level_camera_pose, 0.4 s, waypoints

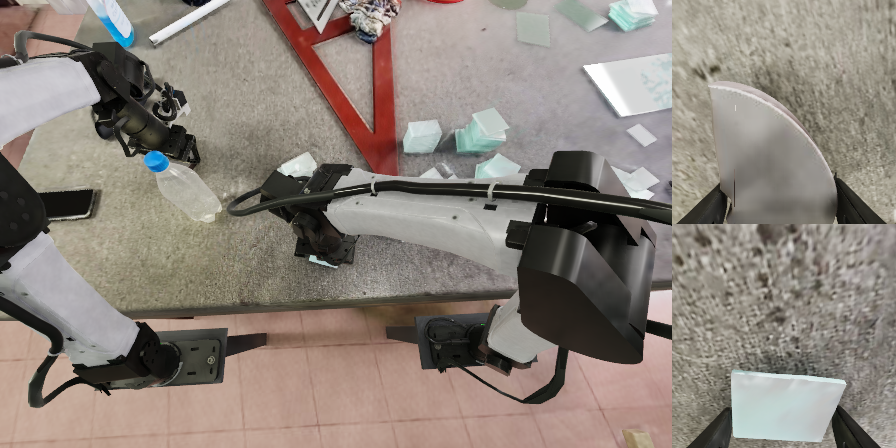R -8 537 143, 0 100 -1, 99 0 -13, 64. L -345 520 366, 6 99 16, 98 -3 -20, 66. Camera 557, 2 93 36, 100 -2 0
R498634286500600499599500487064 L414630341506599516598497480066

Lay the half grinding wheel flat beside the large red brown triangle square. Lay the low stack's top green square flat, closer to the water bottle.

R498636285501600499599499486057 L406630341505597523598500478061
